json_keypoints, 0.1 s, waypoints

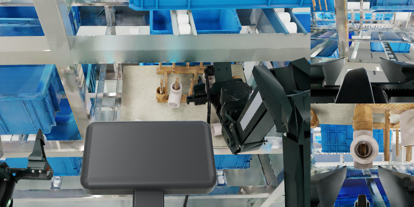R 502 -172 82, 93 14 -33, -15 99 0, 54. L 243 246 257, 100 -7 -7, 7 100 -2, 84. Camera -47 -7 799, 55 -1 -83, -2 -100 0
{"right": {"points": [390.1, -189.1, 121.0, 507.7, -209.0, 81.6, 496.6, -135.4, 81.5]}, "left": {"points": [123.7, 254.5, 265.4, 246.8, 297.6, 256.6, 239.4, 194.1, 258.3]}}

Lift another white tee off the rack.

{"right": {"points": [403.2, -186.8, 112.0, 520.4, -207.4, 71.1, 509.1, -132.7, 70.9]}, "left": {"points": [123.7, 254.5, 265.4, 246.8, 297.7, 256.5, 239.5, 194.1, 258.2]}}
